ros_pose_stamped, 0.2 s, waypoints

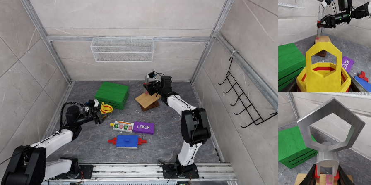R 498 -120 217, 70 63 -34, 67 -75 -1, 31. L 299 136 199, 51 -85 -12, -85 -52 11, 67. Camera -138 -54 877, 65 -1 -76, -1 -100 1
right_pose: {position: {x: 0.4982, y: -0.1200, z: 0.2173}, orientation: {x: -0.765, y: -0.290, z: -0.537, w: 0.208}}
right_gripper: {position: 0.0306}
left_pose: {position: {x: 0.2988, y: 0.1359, z: 0.1988}, orientation: {x: 0.669, y: -0.335, z: 0.559, w: 0.359}}
left_gripper: {position: 0.0673}

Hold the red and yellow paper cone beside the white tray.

right_pose: {position: {x: 0.5055, y: -0.1259, z: 0.2179}, orientation: {x: -0.761, y: -0.275, z: -0.555, w: 0.195}}
right_gripper: {position: 0.0287}
left_pose: {position: {x: 0.2988, y: 0.1359, z: 0.1991}, orientation: {x: 0.669, y: -0.335, z: 0.559, w: 0.359}}
left_gripper: {position: 0.0604}
